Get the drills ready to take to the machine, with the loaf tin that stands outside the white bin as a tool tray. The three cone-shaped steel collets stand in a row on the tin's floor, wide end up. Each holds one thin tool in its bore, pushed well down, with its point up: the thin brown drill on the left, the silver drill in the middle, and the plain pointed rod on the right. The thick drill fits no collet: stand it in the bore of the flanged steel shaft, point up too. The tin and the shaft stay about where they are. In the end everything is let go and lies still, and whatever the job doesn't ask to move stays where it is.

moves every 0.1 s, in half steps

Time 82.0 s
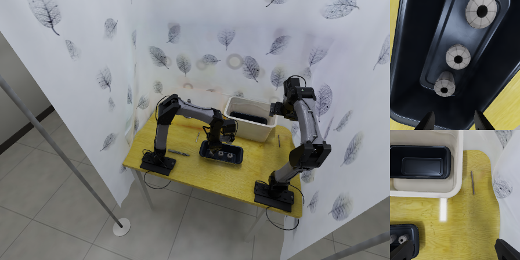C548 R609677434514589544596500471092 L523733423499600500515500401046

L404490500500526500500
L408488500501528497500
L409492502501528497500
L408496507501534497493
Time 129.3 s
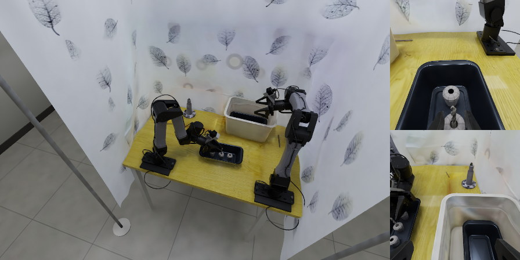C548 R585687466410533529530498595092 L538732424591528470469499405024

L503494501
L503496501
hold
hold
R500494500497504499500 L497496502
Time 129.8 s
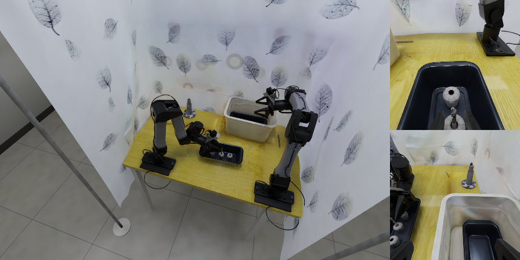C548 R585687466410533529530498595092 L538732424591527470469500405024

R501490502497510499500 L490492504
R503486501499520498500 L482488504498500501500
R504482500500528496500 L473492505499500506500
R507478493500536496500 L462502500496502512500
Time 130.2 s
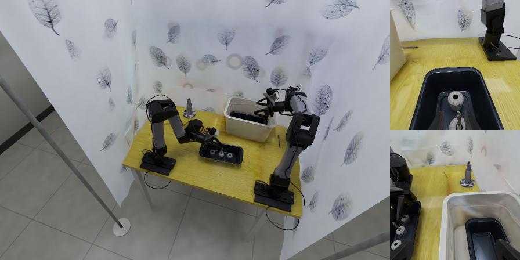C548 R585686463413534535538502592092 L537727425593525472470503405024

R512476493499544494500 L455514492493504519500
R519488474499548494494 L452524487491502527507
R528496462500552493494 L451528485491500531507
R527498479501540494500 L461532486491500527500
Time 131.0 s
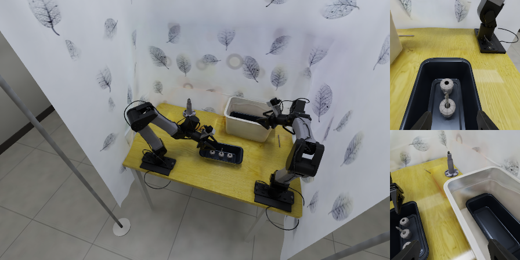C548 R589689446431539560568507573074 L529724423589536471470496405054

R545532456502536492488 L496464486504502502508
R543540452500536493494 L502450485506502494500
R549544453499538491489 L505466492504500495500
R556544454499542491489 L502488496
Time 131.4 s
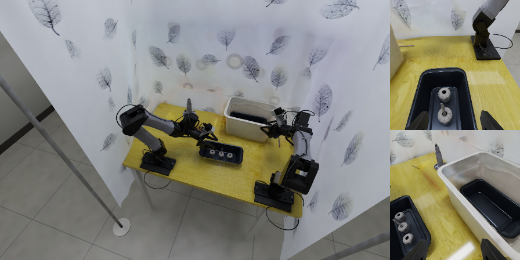C548 R594695435443541571579507560058 L528716421590533470468501405059

R552538466499536491494 L503504501
R557542474500540493489 L503506501
R564548482498544492490 L503504501
R574550494498552492487 L503502501
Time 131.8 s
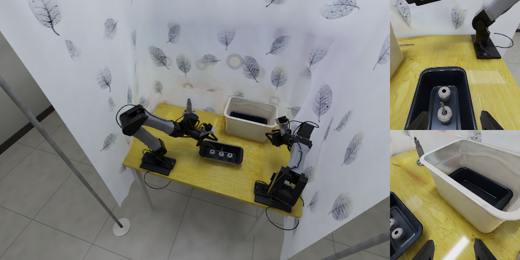C548 R601702429458543580590506544044 L528717421589534471469500405059

R583538510503554489491
R589536530506556487490
R595536540507558489494
R599536550509560488500
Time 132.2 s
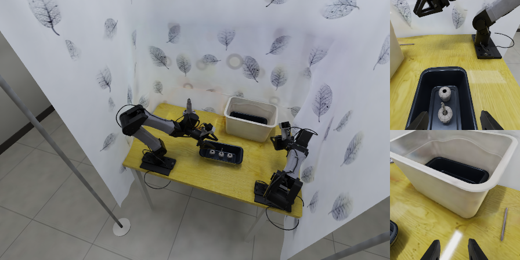C548 R610712429479547586598506521033 L529716421589534471469500405059

R602530555512562485500
R599526558516562483500
R601530557517562485500
R585508546519550486500
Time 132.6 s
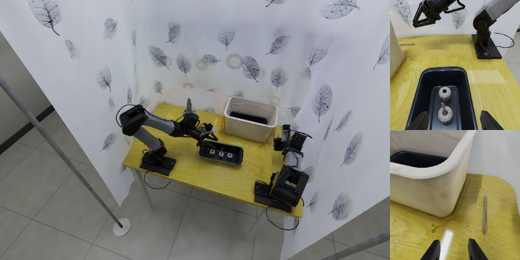C548 R619723435500550586600504498033 L529716421589534471469500405059

R584504545519550486500
R582504546521550485500
R569498540519540486500
R566508530516542488500
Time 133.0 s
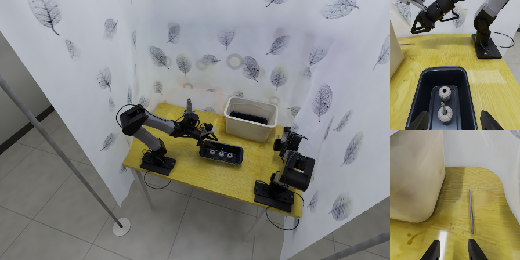C548 R626732438514552584598503482033 L529717421589534471469500405059

R564502524516540488500
R560502524516538488500
R551496518515532491500
R536490513515524491500
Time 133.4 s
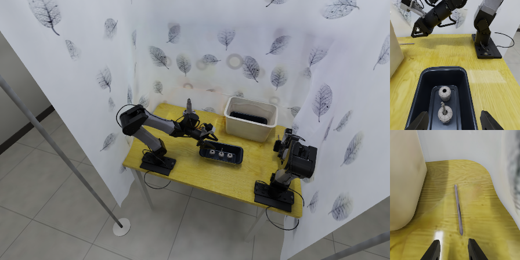C548 R631737440525554581595501470033 L529717421589534471469500405059

R526488512514518492500
R518496510509516492500
R516500507507514493500
R515500505507512493500
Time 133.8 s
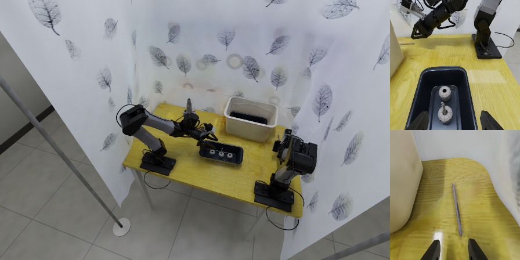C548 R631740440527554580595501468033 L529717421589534471469500405059

R517498504507512493500
R516498507506512494500
R516498507506512494500
R516496507507512493500
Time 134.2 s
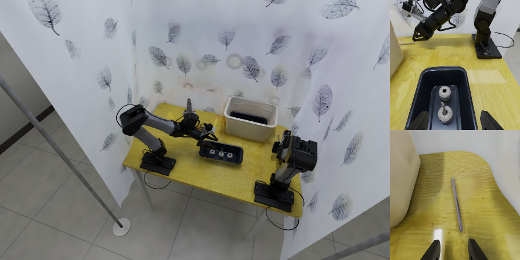C548 R630743440527557578594501467033 L529717421589534471469500405059

R517488508509510492500
R517484508511510491500
R519482507511510491500
R517482508509510492500
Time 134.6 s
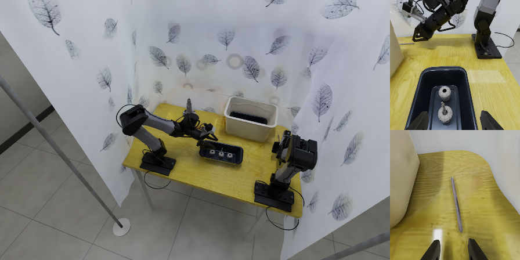C548 R631743440528556578594501466033 L529717421589534471469500405059

R516484507509510492500
R513484506510508494500
R513486506509506495500
R509486506507504496500
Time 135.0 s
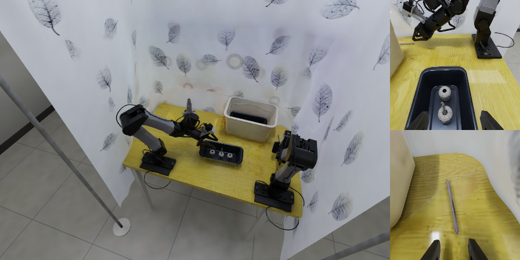C548 R632742440532554578593499463033 L529717421589534471469500405059

R506488506505502497500
R503492505
R500496504
hold
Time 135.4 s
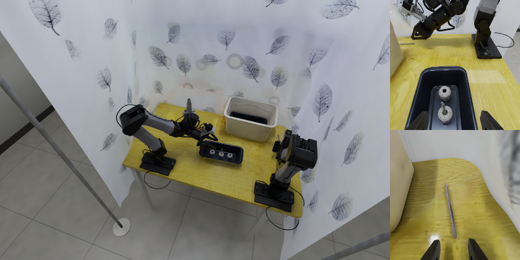C548 R633741440533552579592499462033 L529717421589534471469500405059

hold
hold
R503506512503498501500
R506512522506498499500
R510520527
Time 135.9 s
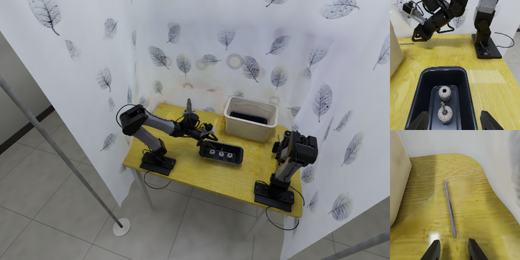C548 R633745441533554577592499462033 L529717421589534471469500405059

R510512531508498498500
R511500533511498495500
R511492533511498495500
R509488534511498495500
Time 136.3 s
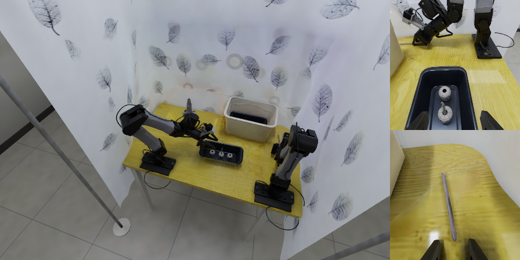C548 R634750443533555577592499462033 L529717421589534471469500405059

R509490530510498496500
R508494528508498498500
R507498524
R506502522
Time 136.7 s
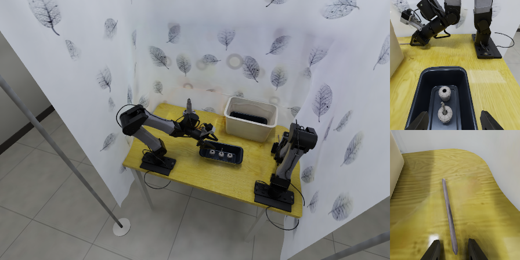C548 R635750445533552578592499462033 L529717421589534471469500405059

R504502514
R502502511
R500502507
R500502507
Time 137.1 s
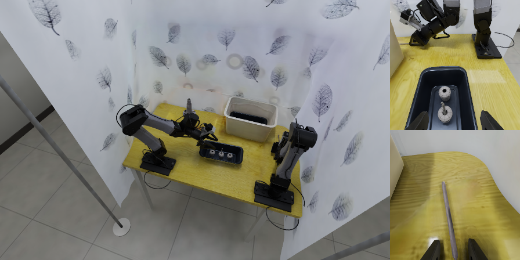C548 R635750446533551579592499462033 L529717421589534471469500405059

R499502506
R499502506
R499504506
R499504503
hold
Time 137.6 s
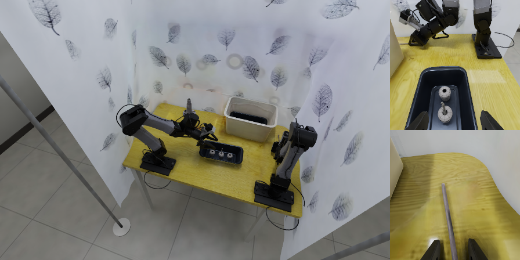C548 R636750447533551579592499462033 L529717421589534471469500405059

hold
hold
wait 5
R499502498497500502468
R499502498497500502468
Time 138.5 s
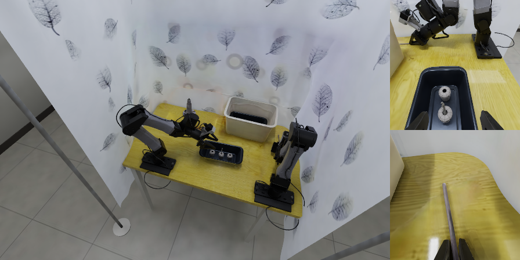C548 R635750447533551579593500462009 L529717421589534471469500405059

R501502497497500502488
R502502496
R500502496
R498502497
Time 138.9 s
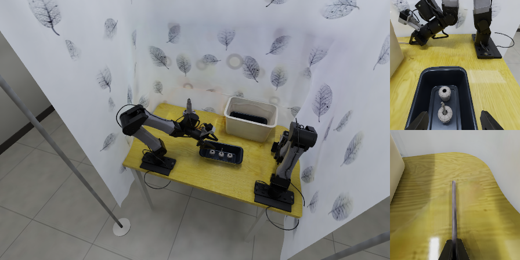C548 R635750447532552579593500462006 L529717421589534471469500405059

R498502497
R500502496
hold
hold
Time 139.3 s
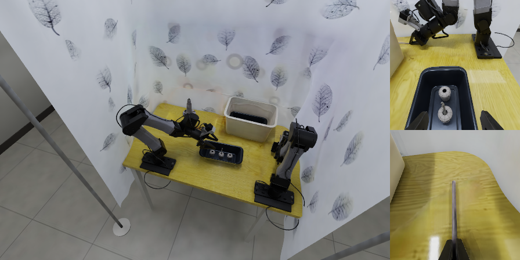C548 R635750447532552579593500462006 L529717421589534471469500405059

hold
hold
R498498497
R497496495
R496492493497502502496
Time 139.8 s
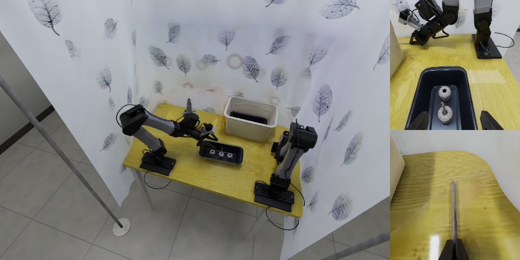C548 R635750447532553578593500462006 L529717421589534471469500405059

R495490491495504503496
R495490489493506504496
R495490491494506506496
R496490493494508506496
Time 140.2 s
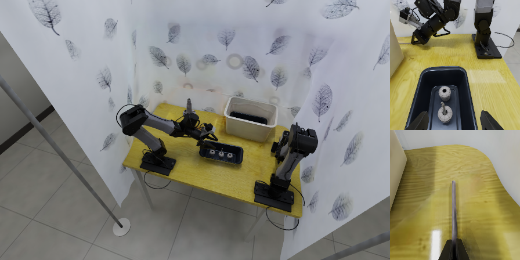C548 R633749445530558576593501463006 L529717421589534471469500405059

R497492495494510506496
R495490496493510507496
R496490493493510507496
R493490493491512508496
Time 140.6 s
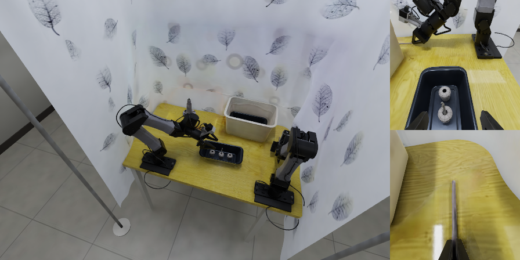C548 R631748443529562573592502461006 L529717421589534471469500405059

R492488491491512508496
R491486489491514508496
R489486486489514509496
R487482482487516510496
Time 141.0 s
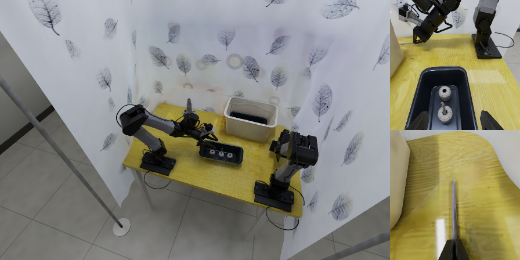C548 R628747441528568568591504458006 L529717421589534471469500405059

R483480480486516511496
R481476477485518514496
R479474473483520515496
R476468473483520518496
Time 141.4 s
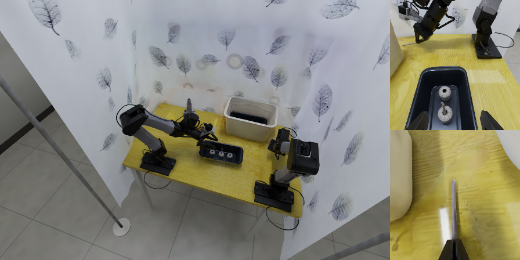C548 R623744437525576560588507454006 L529717421589534471469500405059

R474462474483522518496
R475458471481524519496
R475458466480526522496
R474456462477528524496
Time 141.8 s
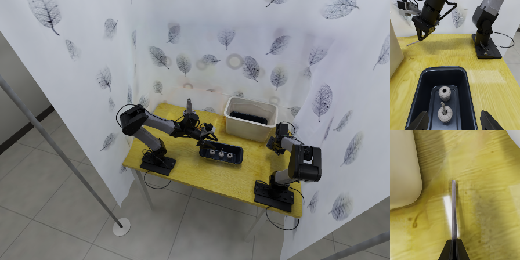C548 R618738432520585549583511446006 L529717421589534471469500405059

R470456460474528526496
R463454459470528528496
R458454458469528531496
R452458457466528533496
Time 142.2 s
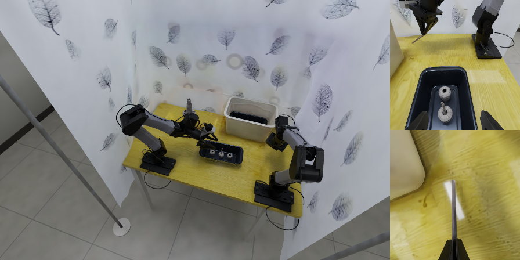C548 R613730427513593535575514435006 L529717421589534471469500405059

R447464455460528534496
R438466453457528533496
R431464453457530533496
R418458454459532532496
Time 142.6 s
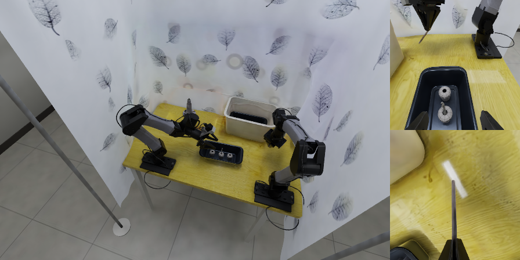C548 R604723422501598518565513425006 L529717421589534471469500405059

R408452458459534532496
R406454469462532530496
R408456477466532528496
R416464481470528523496
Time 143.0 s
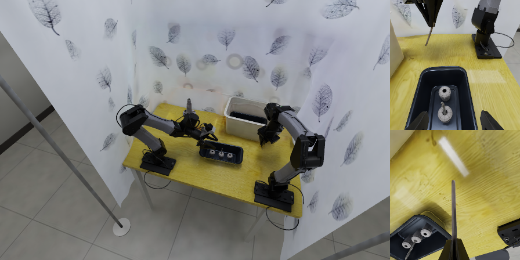C548 R589715419488599504555510417006 L529717421589534471469500405059

R418466492476530517496
R416468505481532514496
R431474510486530508496
R427482507488524507496
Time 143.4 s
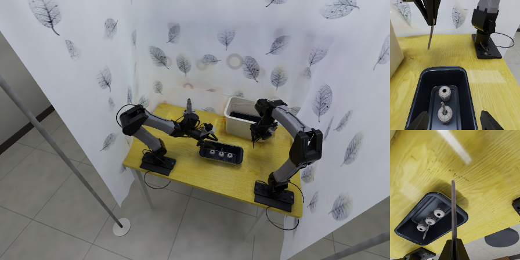C548 R577710420481598499546508412006 L529717421589534471469500405059

R423486501488520507496
R410486499489516509496
R434490500491514508496
R433496506489516509496
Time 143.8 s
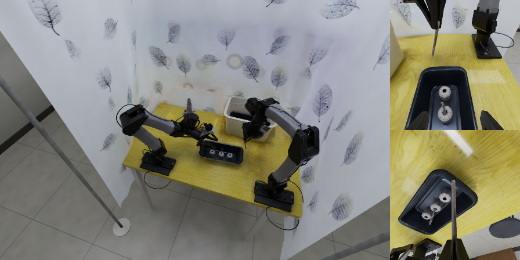C548 R566708419477597496543507410006 L529717421589534471469500405059

R429500511490516511496
R417502514490512514496
R422502515492512514496
R434508519496510512496
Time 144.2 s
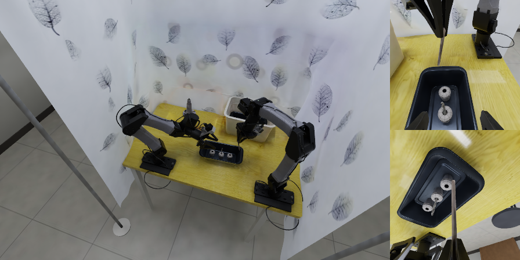C548 R557708418473596491539503408006 L529717421589534471469500405059

R446514519498508508496
R454518517497504507496
R458520516498504504496
R463518516
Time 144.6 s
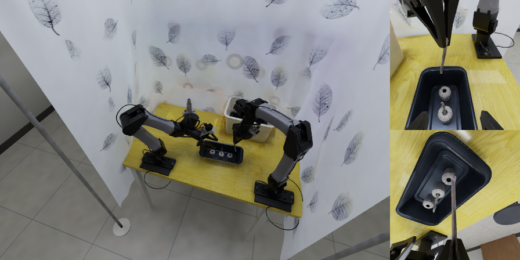C548 R552710418472595490539502408006 L529717421589534471469500405059

R465518515
R469518514498502504496
R469520514
R472520512
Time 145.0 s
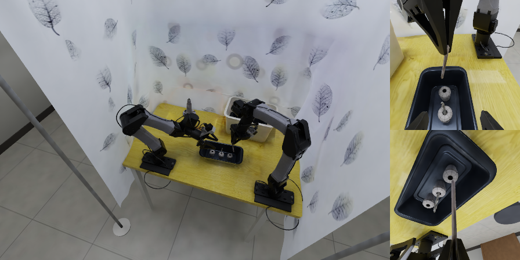C548 R550712418471595489539501408006 L529717421589534471469500405059

R474514511
R479512511
R483512510
R483512510
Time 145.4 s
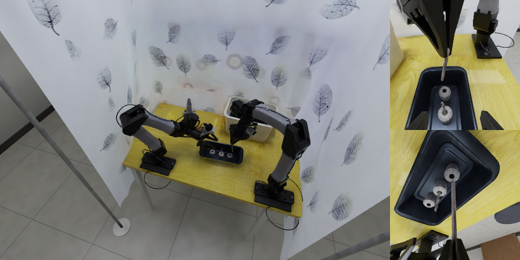C548 R549712418471595489539501408006 L529717421589534471469500405059

R483512510
R486510508
R490504506
R495500503
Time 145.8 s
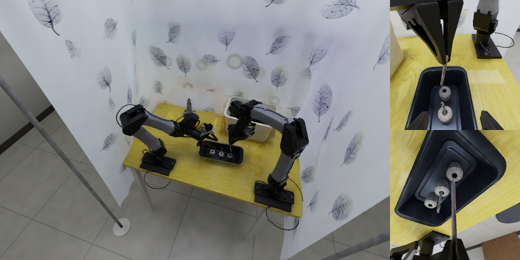C548 R547713420470595489538501407006 L529717421589534471469500405059

hold
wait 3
R502506499
R502512499496500500496
R503518498
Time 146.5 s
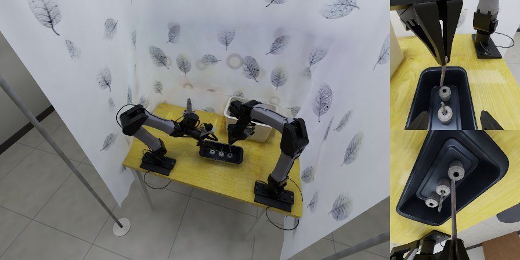C548 R546713420469595489538501407006 L529717421589534471469500405059

R505518497
R505520497
R507524496
R509528495
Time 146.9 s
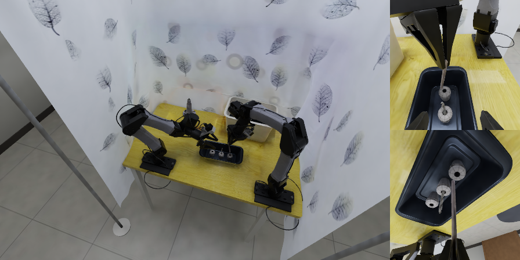C548 R546715420469594489538501407006 L529717421589534471469500405059

R509524495
R510518496
R508514498
R510514496
